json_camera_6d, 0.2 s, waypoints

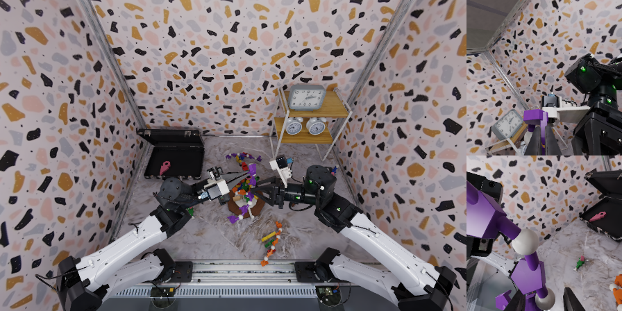R 72 104 613, -96 -7 26, 27 -29 92, 32. L 33 51 524, 92 -38 -11, 38 92 -2, 6. Camera 879, 2 -64 -77
{"right": {"position": [0.072, 0.104, 0.613], "rotation": [-0.006, -0.955, -0.296, 0.266, -0.287, 0.920], "gripper": 0.032}, "left": {"position": [0.033, 0.051, 0.524], "rotation": [-0.111, 0.023, -0.993, 0.383, 0.924, -0.021], "gripper": 0.006}}

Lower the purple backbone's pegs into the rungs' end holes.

{"right": {"position": [0.072, 0.102, 0.611], "rotation": [-0.002, -0.954, -0.300, 0.265, -0.289, 0.920], "gripper": 0.033}, "left": {"position": [0.032, 0.051, 0.524], "rotation": [-0.111, 0.024, -0.994, 0.382, 0.924, -0.020], "gripper": 0.000}}
